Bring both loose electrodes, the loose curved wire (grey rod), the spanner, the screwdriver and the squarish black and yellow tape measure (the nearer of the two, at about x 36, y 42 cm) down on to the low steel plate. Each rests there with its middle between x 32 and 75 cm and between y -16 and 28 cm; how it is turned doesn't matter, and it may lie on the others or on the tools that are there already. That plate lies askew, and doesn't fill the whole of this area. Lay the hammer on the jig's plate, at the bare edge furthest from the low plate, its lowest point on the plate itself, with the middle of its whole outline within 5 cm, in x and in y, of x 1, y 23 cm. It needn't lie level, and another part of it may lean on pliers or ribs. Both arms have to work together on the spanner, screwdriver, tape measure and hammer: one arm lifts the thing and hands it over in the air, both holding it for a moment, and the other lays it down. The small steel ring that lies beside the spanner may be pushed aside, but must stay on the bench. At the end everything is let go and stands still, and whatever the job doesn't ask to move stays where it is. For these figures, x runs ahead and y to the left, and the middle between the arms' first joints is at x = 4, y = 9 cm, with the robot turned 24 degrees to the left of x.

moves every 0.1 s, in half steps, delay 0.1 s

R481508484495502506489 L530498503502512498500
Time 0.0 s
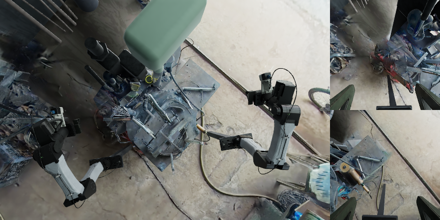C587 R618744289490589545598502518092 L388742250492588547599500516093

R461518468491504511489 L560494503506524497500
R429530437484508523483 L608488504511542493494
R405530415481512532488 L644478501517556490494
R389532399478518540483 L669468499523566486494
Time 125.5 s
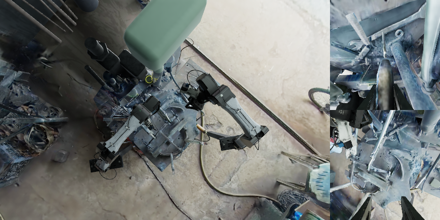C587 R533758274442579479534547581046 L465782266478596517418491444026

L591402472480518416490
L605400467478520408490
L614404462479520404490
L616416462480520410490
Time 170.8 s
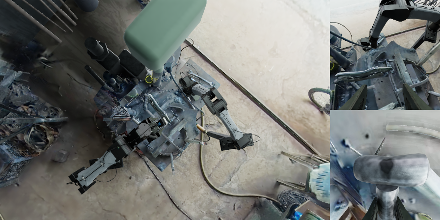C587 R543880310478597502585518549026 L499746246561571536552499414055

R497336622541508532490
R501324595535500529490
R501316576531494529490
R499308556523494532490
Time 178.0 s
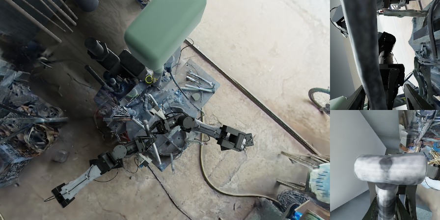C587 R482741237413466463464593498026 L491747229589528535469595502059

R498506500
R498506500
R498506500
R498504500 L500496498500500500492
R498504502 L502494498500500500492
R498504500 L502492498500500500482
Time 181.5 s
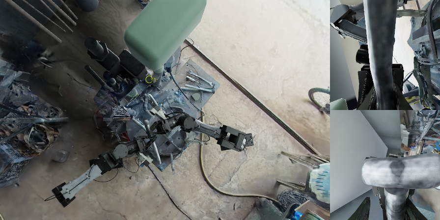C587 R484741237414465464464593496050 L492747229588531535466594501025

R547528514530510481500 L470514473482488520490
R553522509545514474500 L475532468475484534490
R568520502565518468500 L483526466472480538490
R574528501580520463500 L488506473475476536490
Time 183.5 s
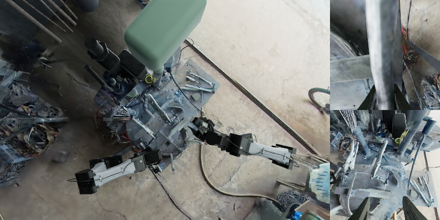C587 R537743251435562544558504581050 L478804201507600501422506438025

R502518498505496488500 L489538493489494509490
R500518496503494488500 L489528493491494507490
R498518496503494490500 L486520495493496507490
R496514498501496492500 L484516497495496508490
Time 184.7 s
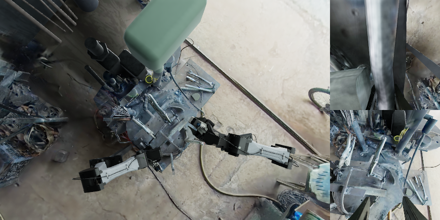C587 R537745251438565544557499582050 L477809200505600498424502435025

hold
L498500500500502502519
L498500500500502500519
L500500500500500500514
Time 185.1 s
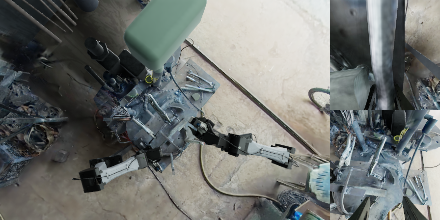C587 R537745251438565544557498582050 L476809200503600496424500435034

L506500505
L505500507
L505500507
L503500506
L504500504
L504498504
L504498504
L504486504
L504474504
L504462504
L504448504
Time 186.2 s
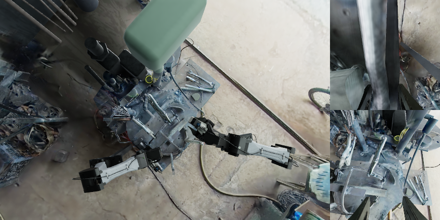C587 R537745251438565544556499583050 L476808199503600496424499435042

L504440504
L500440500
L500440498
L498440496
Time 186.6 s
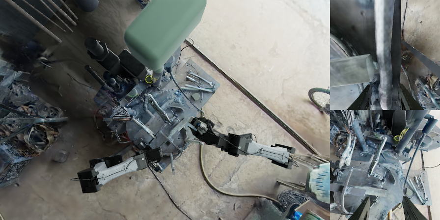C587 R537745251438565544556499583050 L477801201503600498425501434042

L500422496
L500404496
L502400496
L502406496499502494500
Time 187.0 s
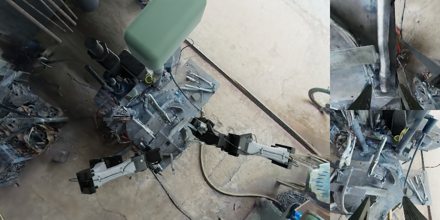C587 R537745251438565544556499583050 L477789201502600498425500434042

L498438496
L496464496
L493480493
L491482491
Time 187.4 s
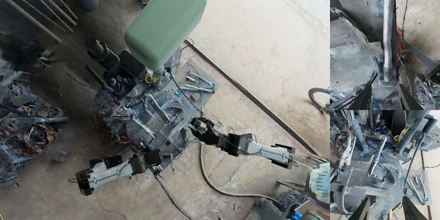C587 R537745251438565544556499583050 L478784202504600498425502434042

L493482491
L497486494
L499490494
L499494494
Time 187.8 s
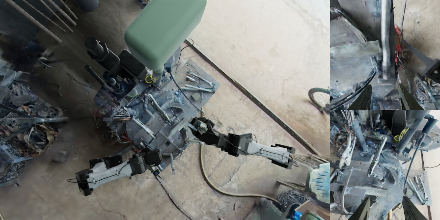C587 R537745251438565544556499583050 L477782201504600498424502435042

L501498494
L500500496
hold
hold
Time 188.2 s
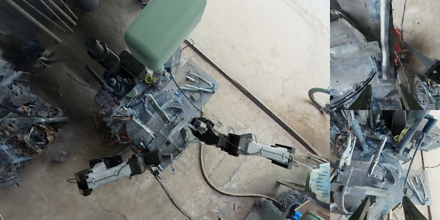C587 R537745250438565544556499583050 L477782201504600497424501435042

hold
hold
R511520515498502496500
R521542530499504492500
R539582552498506482500
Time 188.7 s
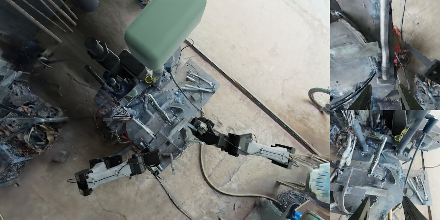C587 R537746252438565544557500582050 L477781201504600497424501435042

R558616568497506472500
R569634575497504466500
R571640575497502464500
R572646573497498462500
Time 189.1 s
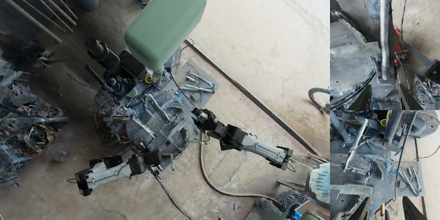C587 R547765265452574547564493577050 L477781201504600497424501435042

R572654573496496461500
R572662569494492459492
R572664565492490459492
R571664559490488461492
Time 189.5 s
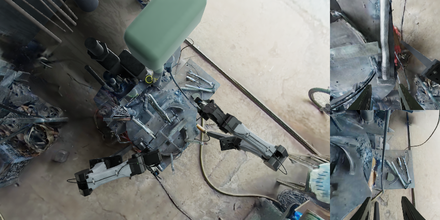C587 R557788280467582546564484575043 L477781201504600497424501435042

R573664555490486461500
R572668551490482461494
R572668547490480461500
R573672541490478461494
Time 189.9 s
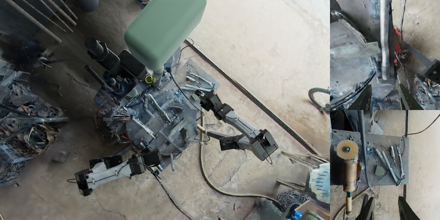C587 R566814292480588543559476577036 L477781201504600497424501435042

R573672535490478461500
R570672530490476461500
R568670530492474459500
R561660540496472461500
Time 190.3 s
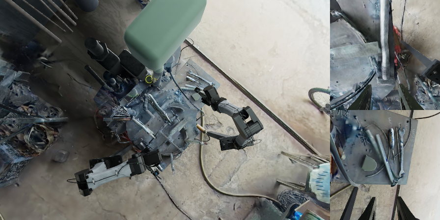C587 R575843299491593536547472584032 L477781201504600497424501435042

R556650551501470462500
R552632547501472464500
R549620537501474466500
R542588526503478472500
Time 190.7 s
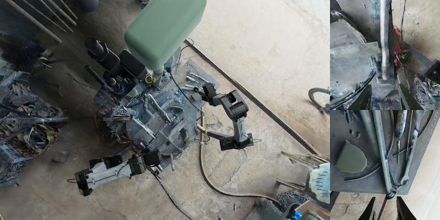C587 R581867306500593536531466589032 L477781201504600497424501435042

R536568521502482476500
R529538509500488482500
R524518504499492488500
R522506500501496492500
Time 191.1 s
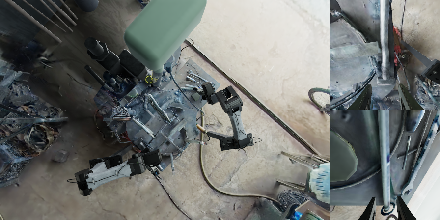C587 R582875309504593537522464590032 L477781201504600497424501435042

R520506500501498494500
R520508498499500494500
R521508494497500494500
R519508494499500494500
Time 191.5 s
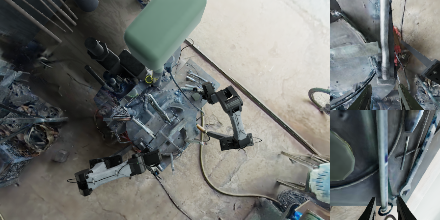C587 R583874310504593537521462590032 L477781201504600497424501435042

R513506493
R507506493
R505504494
R503502494
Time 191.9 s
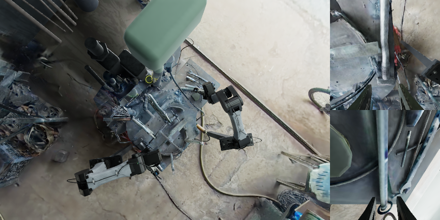C587 R585875310506593537520462590032 L477781201504600497424501435042

R502502496
R502502496
R502502496
R503502494
R500500496
R500500498
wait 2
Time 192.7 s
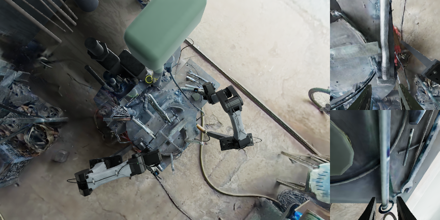C587 R585875309507593537520463591032 L477781201504600497424501435042

R500510502
R499520506
R499528510
R496528520
R493520530
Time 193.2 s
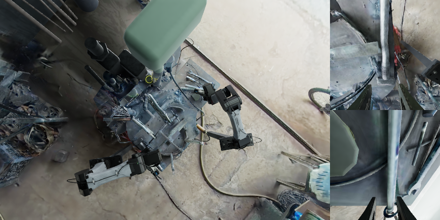C587 R586880307508593535520464591032 L477781201504600497424501435042

R491516529
R492512525
R490510523
R490504521
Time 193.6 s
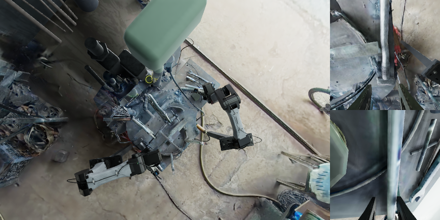C587 R587883309508593535520464591032 L477781201504600497424501435042

R490502521
R490502517502500504495
R492500517502500504495
R493500513502500502476
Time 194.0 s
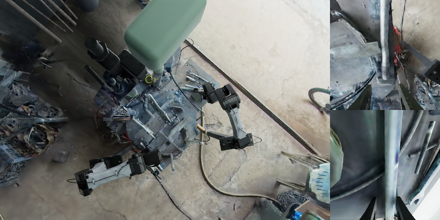C587 R586884310508593536520463591028 L477781201504600497424501435042

R493500511502500502479
R493500507500498502492
R493500505500498502492
R494500503500498502492
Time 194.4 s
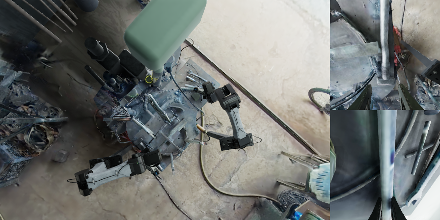C587 R586884311508593537520462590015 L477781201504600497424501435042

R494500503
R494500501
R496500502
R496500502
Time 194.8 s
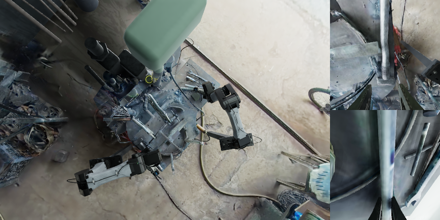C587 R586884312508593537520462591015 L477781201504600497424501435042

R496500502
R496500502
R496500502
R496500502
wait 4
R497504490494498501490
R498508480488496503490
R498508476480494502490
R499510470476492504490
R497506472473490506490
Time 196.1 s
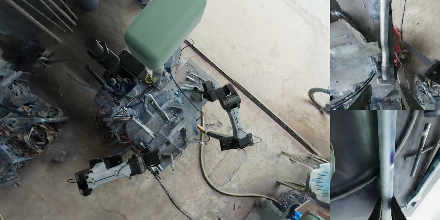C587 R586884312507595532520468592015 L477782201504600497424501435042

R497506472473488506490
R497504472471488505490
R499504472473486506490
R498502474474488504490
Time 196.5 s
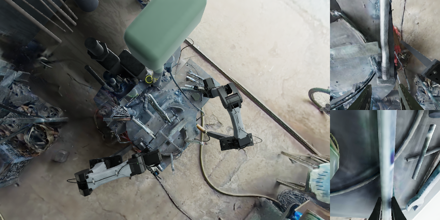C587 R586884312504598520518479596015 L477782201504600497424501435042

R500500476476490504490
R502500480478490502490
R503500486480492502490
R503498490480494502490
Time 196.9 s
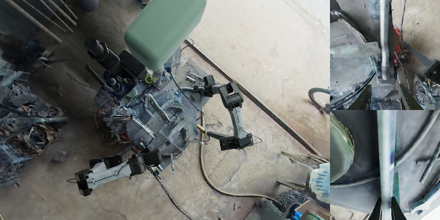C587 R585883310501600508513492599015 L477782201504600497424501435042

R505498492480494502490
R505496492480494502490
R505496492482494502490
R505496494482494500490
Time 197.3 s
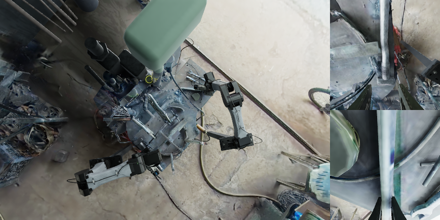C587 R585883310500600496511504599015 L477782201504600497424501435042

R505496494482494500490
R504494496482494500490
R506494497484494501490
R506492499484494501490
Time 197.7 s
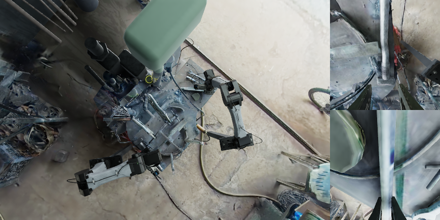C587 R585883309500599485509515599015 L477782201504600497424501435042

R506492501484494501490
R506492503486494499490
R503492506488494499490
R503494510490496499490
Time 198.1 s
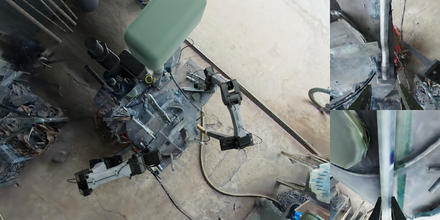C587 R585883309500597476507524597015 L477782201504600497424501435042

R503494512492496501490
R503496514494496501490
R503498516
R503498516
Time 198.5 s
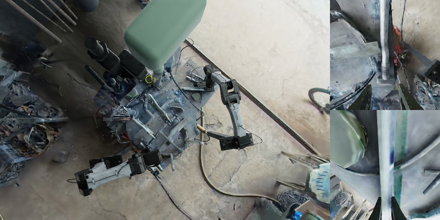C587 R585882311500596471506529596015 L477782201504600497424501435042

R503500516
R503500514
R503502512
R505502507
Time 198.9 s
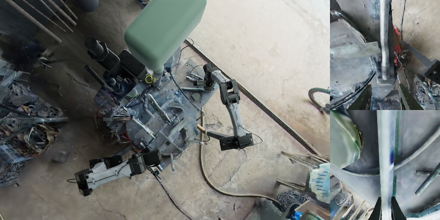C587 R584882313500596471506529595015 L477782201504600497424501435042

R506500505
R506500505
R506500505
R506500505
R506500503
R506500503
R506500503
R506500503
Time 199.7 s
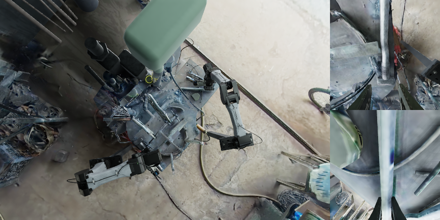C587 R584882313500596470505530595015 L477782201504600497424501435042

R506500503
R504500502
R504500502
R504500502
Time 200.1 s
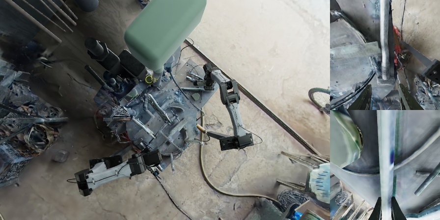C587 R584882313500595470504530595015 L477782201504600497424501435042

R504500502
R508502505
R511502507
R513502509
R515504511
R512504503
R504504496
